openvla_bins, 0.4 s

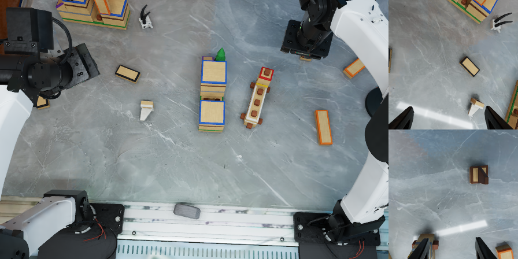R 257 -196 790, 5 11 99, 96 26 -8, 49. L -258 -126 686, 2 -20 98, 92 -38 -9, 81. Camera 792, 1 -32 -95

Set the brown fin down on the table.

152 120 146 130 127 124 134 128 128 128 128 128 128 218
